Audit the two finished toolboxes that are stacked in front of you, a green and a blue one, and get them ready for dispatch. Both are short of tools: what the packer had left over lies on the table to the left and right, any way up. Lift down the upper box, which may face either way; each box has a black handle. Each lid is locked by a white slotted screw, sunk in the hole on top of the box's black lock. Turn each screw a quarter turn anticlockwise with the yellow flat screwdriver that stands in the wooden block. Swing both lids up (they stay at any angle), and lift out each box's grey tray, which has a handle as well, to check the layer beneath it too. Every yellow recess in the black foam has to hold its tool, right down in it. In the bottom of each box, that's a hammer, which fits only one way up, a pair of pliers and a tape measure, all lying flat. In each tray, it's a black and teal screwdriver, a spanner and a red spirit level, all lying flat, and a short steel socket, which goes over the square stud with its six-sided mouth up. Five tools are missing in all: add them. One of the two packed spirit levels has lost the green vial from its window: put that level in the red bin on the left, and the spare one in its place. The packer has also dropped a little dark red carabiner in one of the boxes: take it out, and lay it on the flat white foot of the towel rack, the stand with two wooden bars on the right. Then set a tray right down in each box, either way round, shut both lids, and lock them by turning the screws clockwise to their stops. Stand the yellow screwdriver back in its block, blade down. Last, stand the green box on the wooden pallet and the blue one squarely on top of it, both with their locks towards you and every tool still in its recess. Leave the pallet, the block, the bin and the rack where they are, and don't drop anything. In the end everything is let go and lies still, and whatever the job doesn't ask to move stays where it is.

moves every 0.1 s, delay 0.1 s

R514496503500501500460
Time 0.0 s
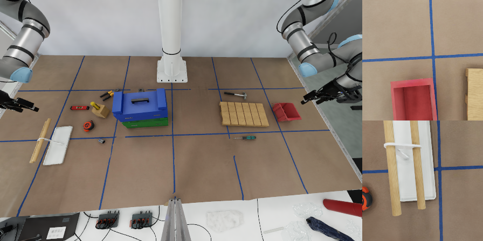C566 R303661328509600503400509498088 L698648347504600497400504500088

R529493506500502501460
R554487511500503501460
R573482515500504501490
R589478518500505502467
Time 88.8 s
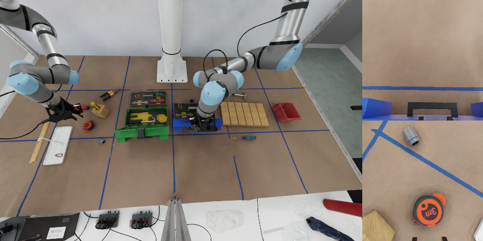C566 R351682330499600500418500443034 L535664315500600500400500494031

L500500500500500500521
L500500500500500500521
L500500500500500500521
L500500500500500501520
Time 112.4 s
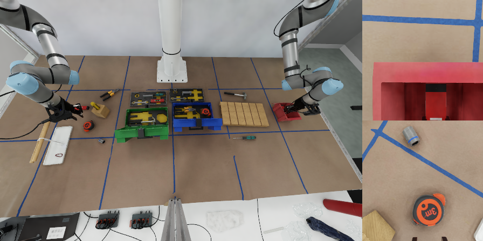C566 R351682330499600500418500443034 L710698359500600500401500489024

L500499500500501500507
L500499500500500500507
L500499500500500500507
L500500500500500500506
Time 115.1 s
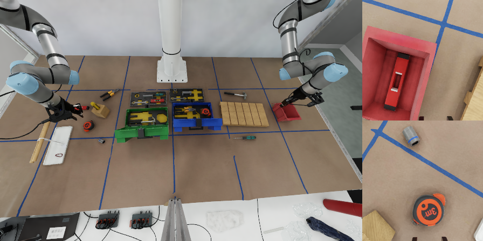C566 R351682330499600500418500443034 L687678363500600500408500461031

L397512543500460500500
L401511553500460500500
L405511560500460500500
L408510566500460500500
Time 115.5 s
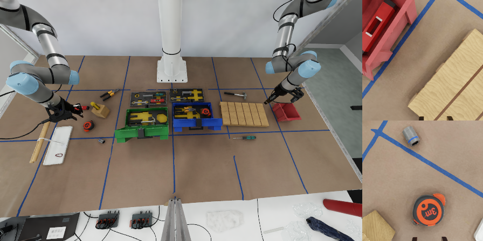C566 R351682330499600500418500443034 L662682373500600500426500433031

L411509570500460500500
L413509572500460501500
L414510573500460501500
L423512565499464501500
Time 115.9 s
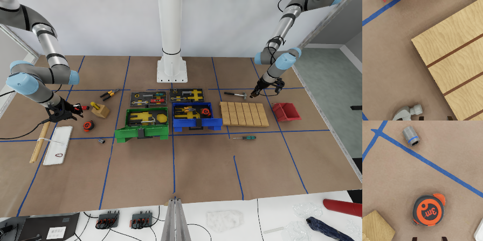C566 R351682330499600500418500443034 L641685389500600500452500412031

L431513558500467500500
L451519542500473500500
L467525528500479500500
L481526516500486500500
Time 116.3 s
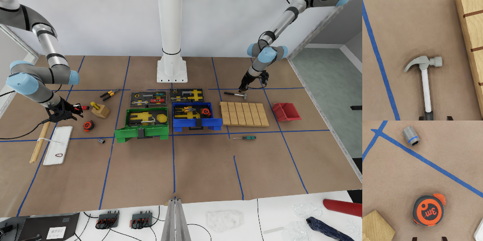C566 R351682330499600500418500443034 L624688402500600500478500402031

L490525509500492500500
L494519504500496500500
L497512502
L498507501
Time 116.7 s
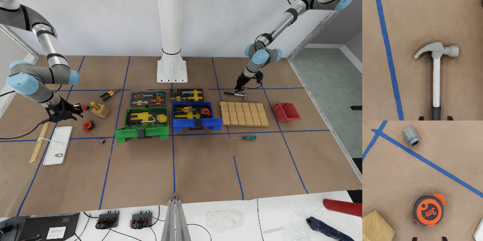C566 R351682330499600500418500443034 L621694405500600500487500401031

L498503500
L498502500
hold
hold
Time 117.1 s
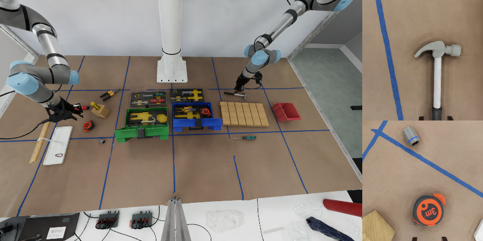C566 R351682330499600500418500443034 L621695406500600500488500401031

hold
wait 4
L513506496500500500508
L524513493500500500508
L528519492500500500508
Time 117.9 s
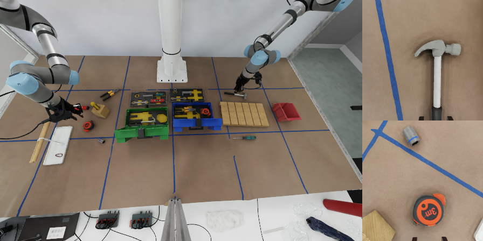C566 R351682330499600500418500443034 L621696405500600500488500401031

L528522492500500500508
L520523494
L513523496
L507518498
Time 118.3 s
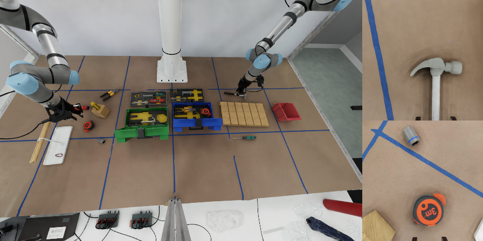C566 R351682330499600500418500443034 L627701404500600500488500401038

L504512499
L502507500
L501503500
hold
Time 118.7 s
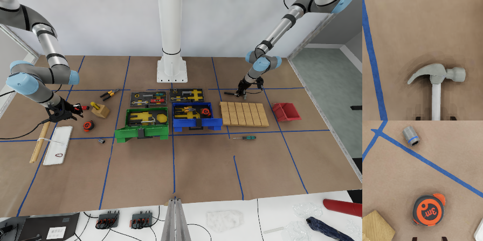C566 R351682330499600500418500443034 L628704403500600500487500401038

hold
hold
L500500500500500500461
L500500500500500500461
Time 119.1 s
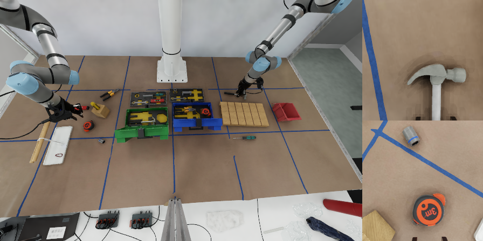C566 R351682330499600500418500443034 L629704403500600500487500401038

L500500500500500500461
hold
L500500500500500500471
L500500500500500500485
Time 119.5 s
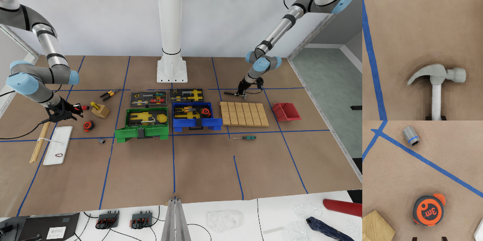C566 R351682330499600500418500443034 L629704403500600500487500401013

L500500500500500500490
L500500500500500500490
L500500500500500500490
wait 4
L500493500
L500486500
L500472500
L501461500
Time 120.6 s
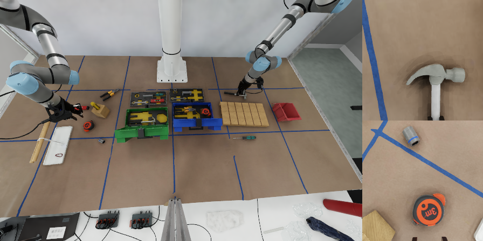C566 R351682330499600500418500443034 L628703403500600500487500401010

L492456496500499500490
L484455491500498500490
L462463480500497500490
L443470470500496500490
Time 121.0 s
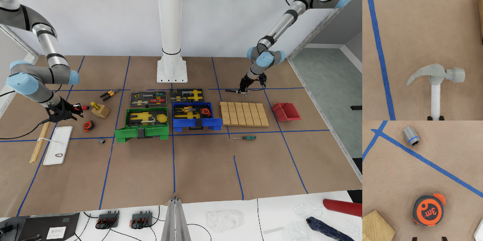C566 R351682330499600500418500443034 L627694402500600500488500401010

L425480461500495500490
L413486456500495500490
L407490453500495500490
L403493451500495500490
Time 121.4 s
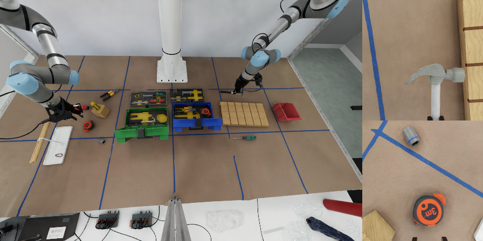C566 R351682330499600500418500443034 L611689394500600500492500400010

L402494450499495500490
L402495450500495500490
L402496449500495500490
L402496449500495500490
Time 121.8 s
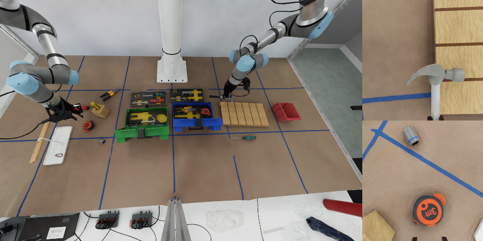C566 R351682330499600500418500443034 L587688382500600500496500400010

L402496449500495500490
L402496449500495500490
L402496449500495500490
L402496449500495500490
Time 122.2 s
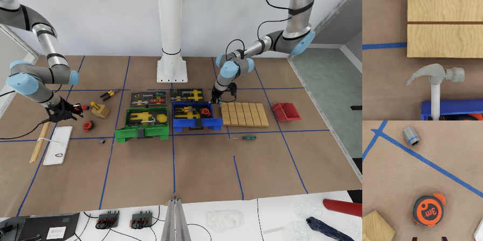C566 R351682330499600500418500443034 L564687369500600500500500400010

L404496451500495500490
L406496452500495500490
L422498460500496500490
L436501467500497500490
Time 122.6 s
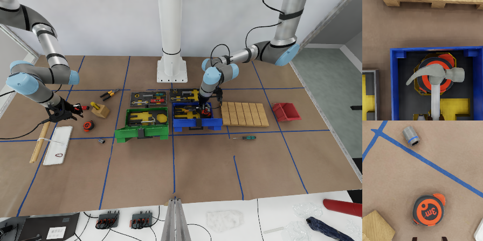C566 R351682330499600500418500443034 L541687357500600500504500400010

L457507478
L474512486
L486511493
L493508497
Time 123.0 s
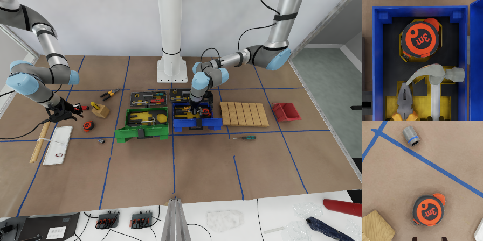C566 R351682330499600500418500443034 L529688351500600500506500400010

L497505498
L498503499
hold
hold
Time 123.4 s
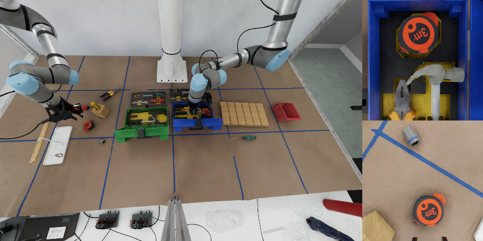C566 R351682330499600500418500443034 L527689350500600500506500400010

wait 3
L500502501
L500504501
L499507501
L499509501
L500510501
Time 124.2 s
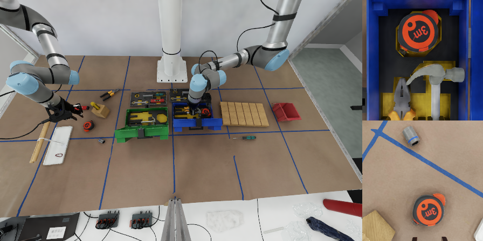C566 R351682330499600500418500443034 L527690350500600500506500400010

L500511501
L500511500
L501512500
L501512500
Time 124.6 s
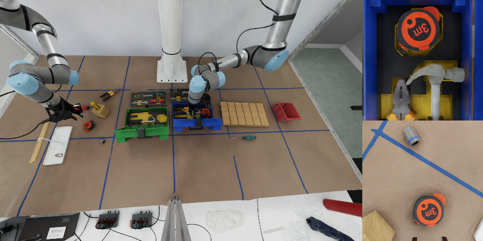C566 R351682330499600500418500443034 L527693350500600500506500400010

L501512500
L501512500
L501512500
L501511500
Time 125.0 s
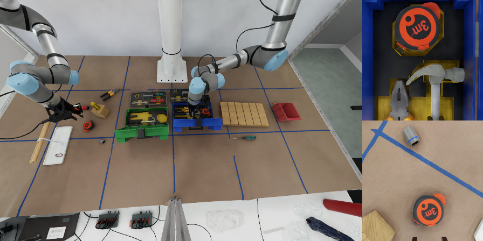C566 R351682330499600500418500443034 L527696350500600500506500400010

L501511500
L501509500
L501508501
L501507501
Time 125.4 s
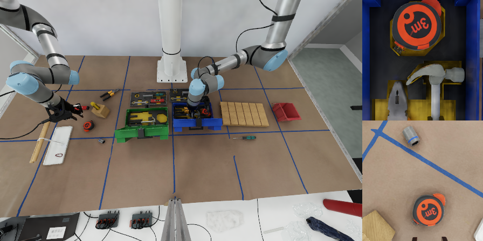C566 R351682330499600500418500443034 L527698350500600500506500400010

L501506501
L501505500
L501505500
L501504500
